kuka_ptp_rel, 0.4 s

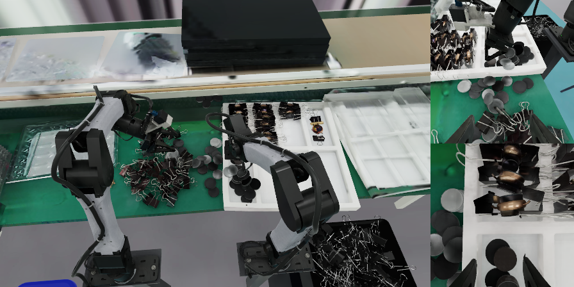R joints 17 91 51 -23 10 20, 355 -147 75, 49 -2 -87, -7 -100 -1, 47. L joints -2 118 96 -83 60 106, 348 70 174, -16 -86 -49, -98 18 2, 57. Camera -143 -45 877, 56 -3 -83, -7 -100 -2

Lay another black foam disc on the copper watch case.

R: PTP_REL {A1 0.18, A2 -0.07, A3 -0.36, A4 0.39, A5 0.12, A6 -0.20}
R: GRIP(45.6)
L: GRIP(57.8)
